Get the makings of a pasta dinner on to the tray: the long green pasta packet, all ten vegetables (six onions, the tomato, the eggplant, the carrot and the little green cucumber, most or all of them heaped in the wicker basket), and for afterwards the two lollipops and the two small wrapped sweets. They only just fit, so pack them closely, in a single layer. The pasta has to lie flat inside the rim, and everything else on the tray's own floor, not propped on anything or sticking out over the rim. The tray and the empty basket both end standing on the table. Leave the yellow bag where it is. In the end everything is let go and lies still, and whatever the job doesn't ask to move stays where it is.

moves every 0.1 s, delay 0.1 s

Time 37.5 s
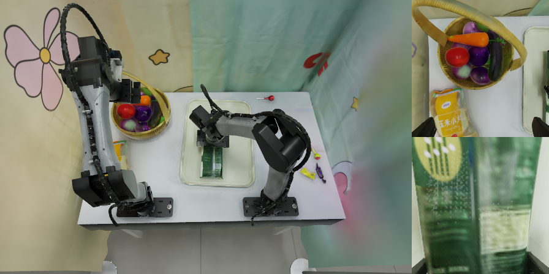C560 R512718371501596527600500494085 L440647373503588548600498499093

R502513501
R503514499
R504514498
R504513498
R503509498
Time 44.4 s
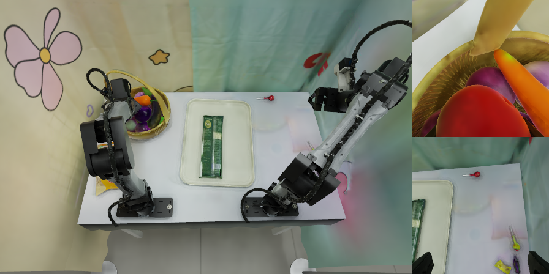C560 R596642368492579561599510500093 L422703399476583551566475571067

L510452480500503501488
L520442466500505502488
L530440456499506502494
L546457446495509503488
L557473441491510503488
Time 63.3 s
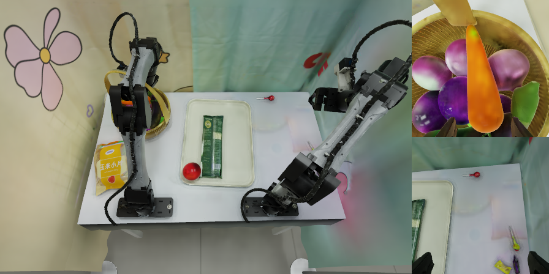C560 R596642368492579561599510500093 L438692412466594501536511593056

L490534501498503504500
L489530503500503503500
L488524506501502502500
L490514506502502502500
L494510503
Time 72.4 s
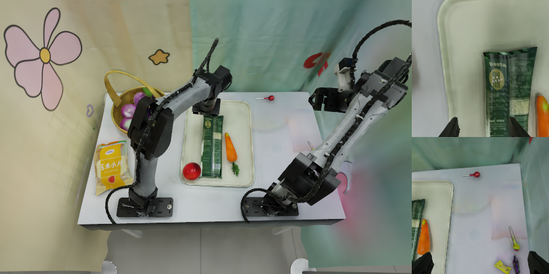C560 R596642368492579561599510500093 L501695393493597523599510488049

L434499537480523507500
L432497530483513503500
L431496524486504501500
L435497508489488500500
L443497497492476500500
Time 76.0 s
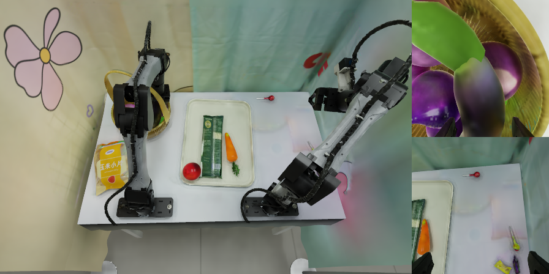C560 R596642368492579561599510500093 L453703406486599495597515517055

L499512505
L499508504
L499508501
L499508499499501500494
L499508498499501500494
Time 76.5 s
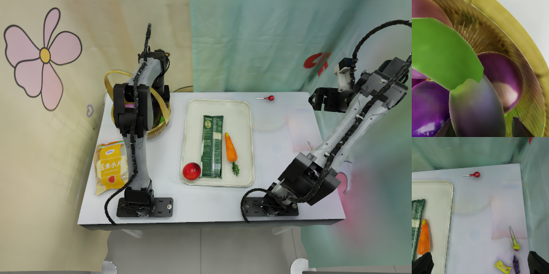C560 R596642368492579561599510500093 L453705407486599498598514517054

L499507498499501500488
L500505499499501500488
L501496500500501500488
L501489501500501500488
L502484502501501501488
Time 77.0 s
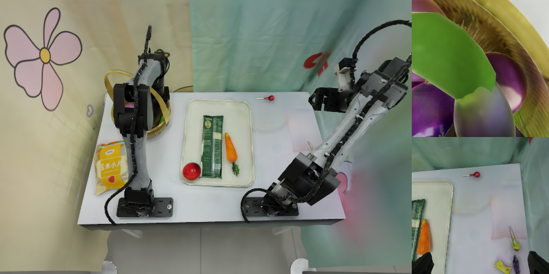C560 R596642368492579561599510500093 L452707407486599498598514516040

L503479504502502502488
L505476508505505504494
L507473510508508507494
L513463519516514512494
L521452529525520517504
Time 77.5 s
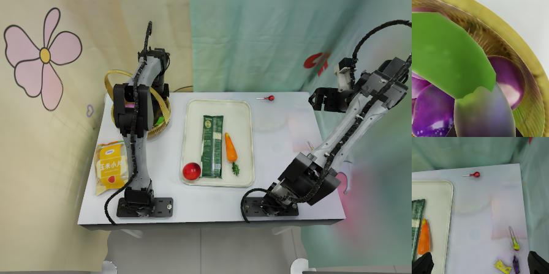C560 R596642368492579561599510500093 L452703409481598501598518513039

L527445535533523518500
L528446536537522518500
L529453534539519514500
L531457535540516511500
L538459532538511505500
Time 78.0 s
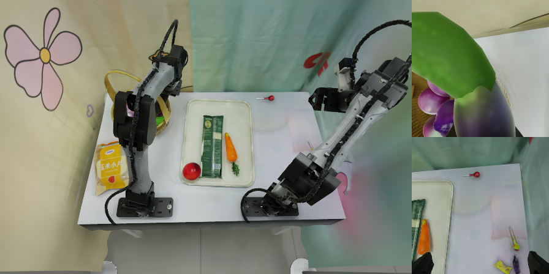C560 R596642368492579561599510500093 L463690415470587540593535494040

L545457531537507500500
L554461523531501492500
L559466513525496486500
L565476498514489479500
L569484487505484473500
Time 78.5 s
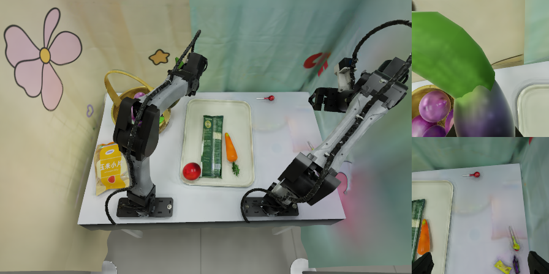C560 R596642368492579561599510500093 L481683420475571566593536496040

L573496474494478470500
L573515460482475470500
L570531444472475473500
L566539433466475476500
L561541426464478480500
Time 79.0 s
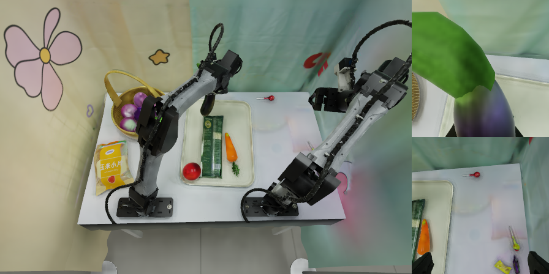C560 R596642368492579561599510500093 L511682411488583554599504515040

L559540423463481483500
L557541422465487486500
L558541423466491488500
L551541432472497492500
L545540443477502494500
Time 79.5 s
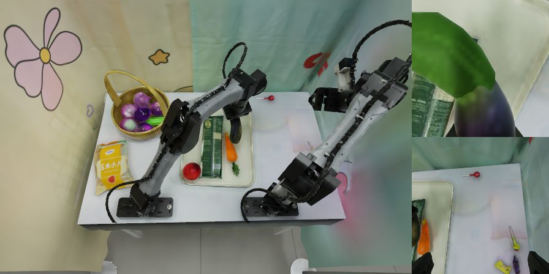C560 R596642368492579561599510500093 L534698386499599517596496529040

L531533460484503496500
L520527473489502497500
L512518484494500498500
L507512490496499499500
L506508493497499500500
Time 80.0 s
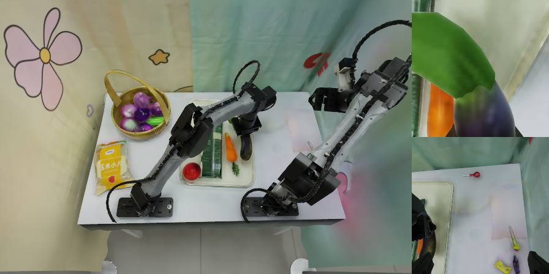C560 R596642368492579561599510500093 L544707374503600502597496525040

L504507494497499500500
L503507493497499500500
L503507494497499500500
L502506495
L501505496
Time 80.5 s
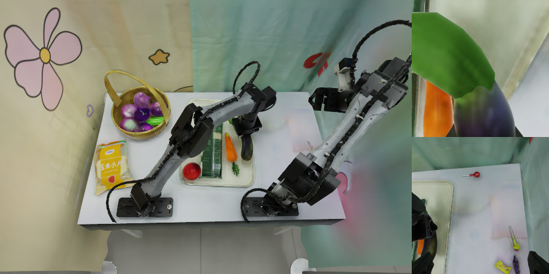C560 R596642368492579561599510500093 L544708373505600501596495526040

L501503497
L501500497
L501498498
L500498499
hold
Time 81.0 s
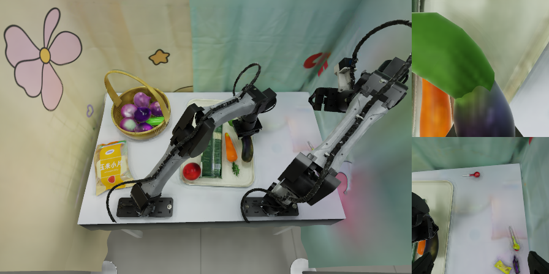C560 R596642368492579561599510500093 L545710372504600499596496527040

L499498500
L499498500
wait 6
L500503501503500505500
L500507500504501511500
L500517501505501511500
L499529501504500510500
L494532501502499508500
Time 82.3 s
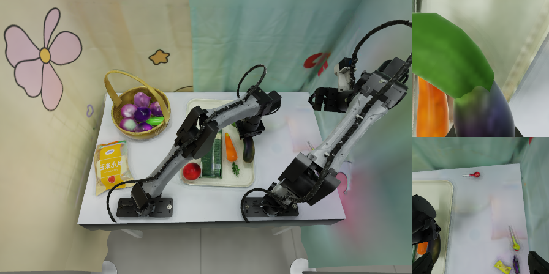C560 R596642368492579561599510500093 L546711372498600502597501525040

L495529504502499504500
L498522506502499502500
L499515506
L501508507502499500514
L500506505502499501509
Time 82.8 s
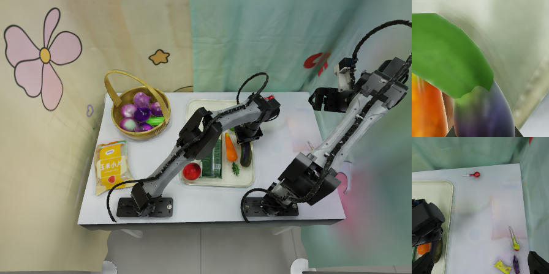C560 R596642368492579561599510500093 L545718371494600502597505525041

L499496504502499501505
L499485504
L494473505503500500500
L490464505505501499500
L479463503507502498505
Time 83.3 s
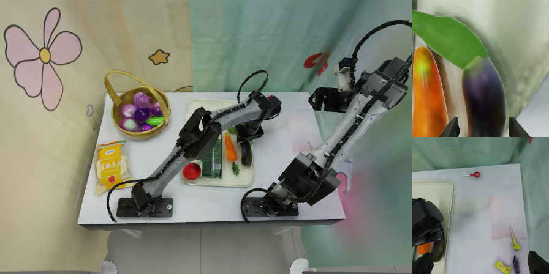C560 R596642368492579561599510500093 L545715371494600503597505525049

L472460502510504496505
L464460505514506493516
L462464511518507490513
L455470515521509489523
L452473517524511489516
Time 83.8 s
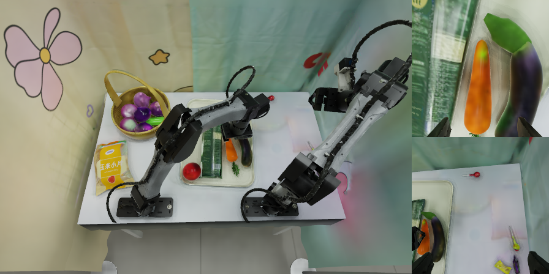C560 R596642368492579561599510500093 L530704367497599510598501520069

L446474518527513489518
L442474520530515489511
L435474520533516490506
L430474521535518492500
L429475522536518494500
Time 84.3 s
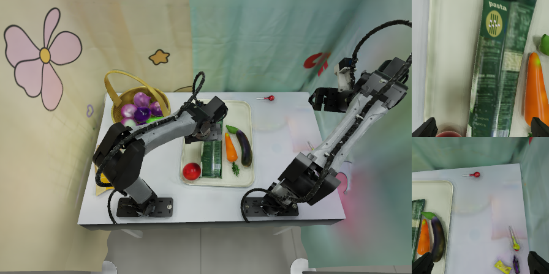C560 R596642368492579561599510500093 L500697365510594534599487506091

L429475523536519496500
L438479522532519497500
L446482521529520499500
L457485521525520501500
L462487520523521502500
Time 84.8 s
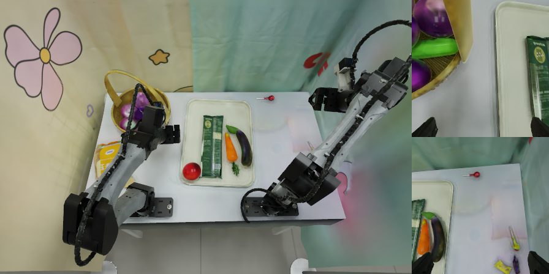C560 R596642368492579561599510500093 L466694369518578560598482493091

L461489524521521504500
L456490528520521506500
L457493537516524513500
L459496544513526520500
L467489553512528529500
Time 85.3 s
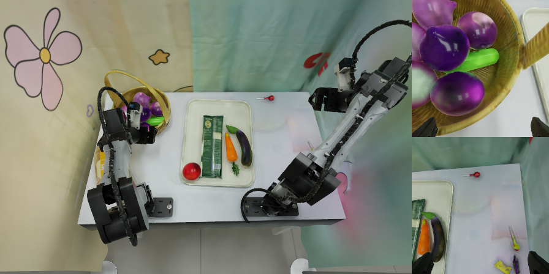C560 R596642368492579561599510500093 L445699375524574563597486480091

L471486556511528535500
L479488547511521530500
L485495537509515523500
L491496523507509515500
L492491519507505510500
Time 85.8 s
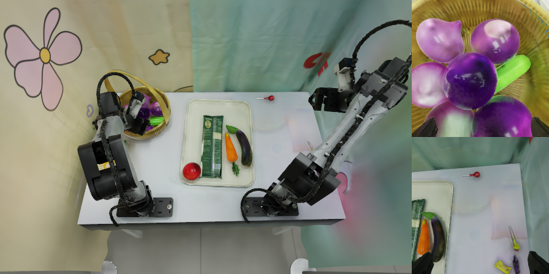C560 R596642368492579561599510500093 L438702387519579558589511455091

L493486517509503507500
L494485517509502505500
L496486515508502504500
L496487515508502504500
L497488513507502503500
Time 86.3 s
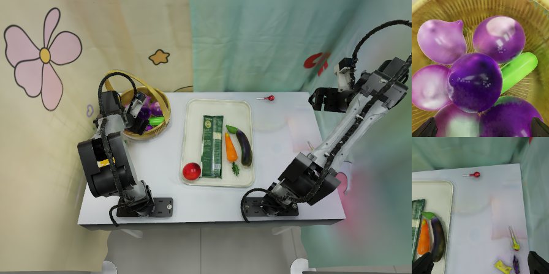C560 R596642368492579561599510500093 L437702389517579559587517453091

L498491510505501502500
L499495505503501501500
L500498502
hold
hold
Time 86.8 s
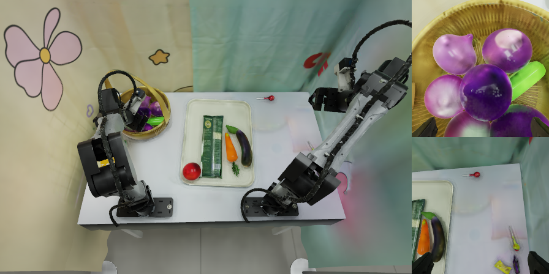C560 R596642368492579561599510500093 L436699392515576563586522453091

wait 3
L504507504501498496500
L507513510502495494500
L509523518502495494500
L510531522500496495500
L506530520500497497500
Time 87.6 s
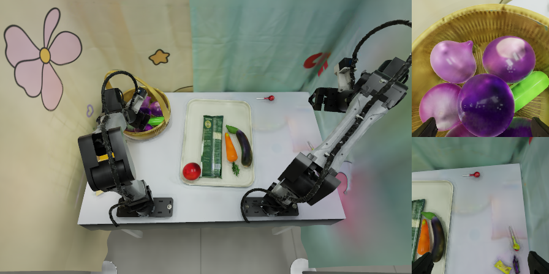C560 R596642368492579561599510500093 L438702396517574565587520454091

L503524518500497499500
L499511512502496500500
L497505507502496501500
L495503502501496501494
L496503500500497500494
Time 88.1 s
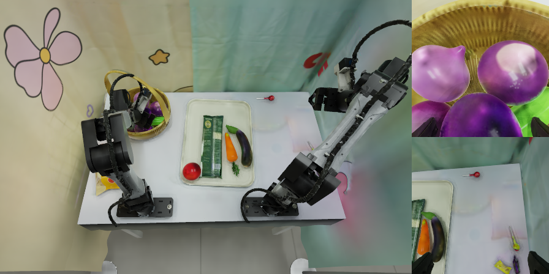C560 R596642368492579561599510500093 L440709402518574565587518455090

L498505499499497500488
L498506498499497500488
L498506498499497500488
L499506497499498500488
L498499491499499499488
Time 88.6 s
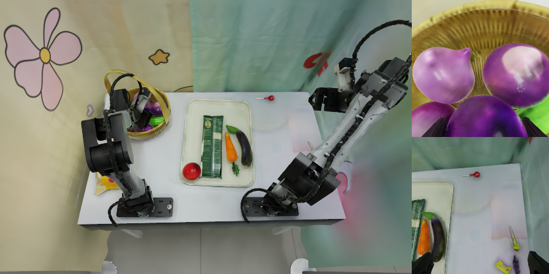C560 R596642368492579561599510500093 L439709403517573566588519457071

L498491487500500498488
L494477484504500494488
L492465481509501490488
L489454481514502485494
L491450481518504482494
